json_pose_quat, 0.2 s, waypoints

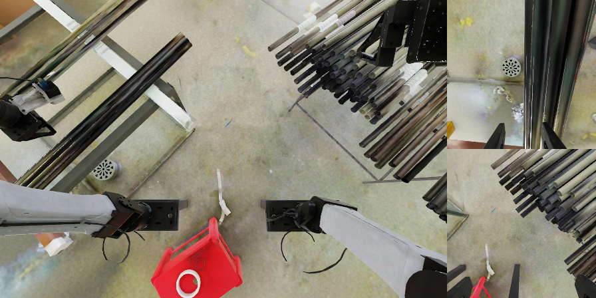R 276 -271 302, 46 1 -89, 0 -100 -1, 95. L 236 486 75, 7 8 -99, -65 -76 -10, 36. Camera 65 -10 539, 23 1 -97, 0 -100 -1
{"right": {"position": [0.276, -0.271, 0.302], "rotation": [0.005, -0.971, 0.000, -0.239], "gripper": 0.095}, "left": {"position": [0.236, 0.486, 0.075], "rotation": [0.049, -0.937, 0.346, -0.019], "gripper": 0.036}}

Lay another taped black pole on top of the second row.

{"right": {"rotation": [0.005, -0.971, -0.001, -0.239]}, "left": {"position": [0.279, 0.521, 0.081], "rotation": [0.119, -0.935, 0.332, -0.043]}}
